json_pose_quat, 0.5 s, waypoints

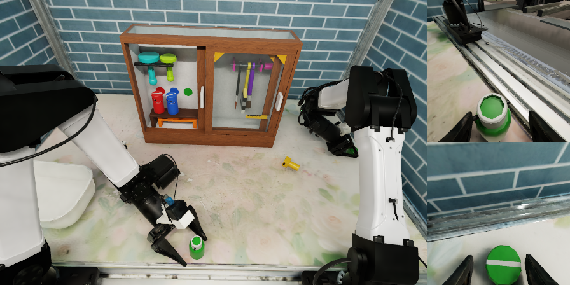R 415 -492 20, -16 -85 -50, -98 18 1, 57. L 77 21 25, -59 -74 -33, -79 61 3, 66. Camera -118 -12 522, 74 -2 -68, 1 -100 3
{"right": {"position": [0.415, -0.492, 0.020], "rotation": [0.386, 0.557, -0.663, 0.318], "gripper": 0.057}, "left": {"position": [0.077, 0.021, 0.025], "rotation": [0.523, 0.367, -0.730, 0.242], "gripper": 0.066}}

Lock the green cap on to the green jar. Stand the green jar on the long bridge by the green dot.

{"right": {"position": [0.416, -0.490, 0.021], "rotation": [0.381, 0.557, -0.667, 0.317], "gripper": 0.058}, "left": {"position": [0.081, 0.015, 0.023], "rotation": [0.519, 0.364, -0.730, 0.254]}}
